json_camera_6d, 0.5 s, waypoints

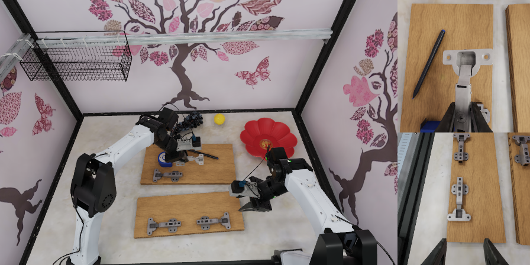R 141 234 771, -64 53 57, -8 -77 63, 44. L -53 101 923, 52 51 69, 1 80 -60, 18. Camera 891, -1 -63 -77
{"right": {"position": [0.141, 0.234, 0.771], "rotation": [-0.769, -0.357, -0.531, -0.077, -0.772, 0.631], "gripper": 0.044}, "left": {"position": [-0.053, 0.101, 0.923], "rotation": [0.856, -0.318, -0.407, 0.012, 0.801, -0.598], "gripper": 0.018}}

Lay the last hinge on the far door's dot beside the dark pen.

{"right": {"position": [0.141, 0.234, 0.771], "rotation": [-0.770, -0.358, -0.529, -0.076, -0.771, 0.633], "gripper": 0.044}, "left": {"position": [0.010, 0.129, 0.926], "rotation": [0.860, -0.325, -0.394, 0.013, 0.785, -0.619], "gripper": 0.000}}
